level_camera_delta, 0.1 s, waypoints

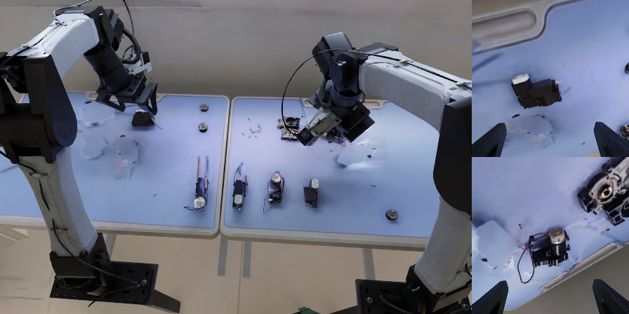R 211 654 447, 13 96 23, -61 -10 78, 89. L -269 651 494, 17 98 -8, 95 -18 -27, 91. Camera 727, -4 88 48, 100 4 0

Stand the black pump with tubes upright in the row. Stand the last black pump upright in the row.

R506500509509492475498 L496505513493487518501
